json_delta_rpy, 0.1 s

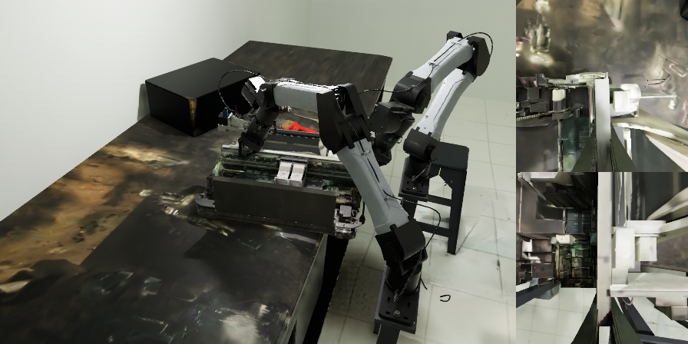R 149 -94 91, 45 7 -89, 15 -99 -1, 13. L 489 -49 88, 46 1 -89, 11 -99 4, 12. Camera 57 946 736, 30 -78 -55, -93 -36 0

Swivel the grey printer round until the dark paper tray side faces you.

{"right": {"position": {"x": 3.1, "y": -3.0, "z": 0.3}, "rotation": {"roll": -0.2, "pitch": -0.1, "yaw": 1.3}, "grip": 0.00}, "left": {"position": {"x": 0.6, "y": 4.5, "z": 0.2}, "rotation": {"roll": 0.0, "pitch": 0.0, "yaw": 1.3}, "grip": 0.00}}
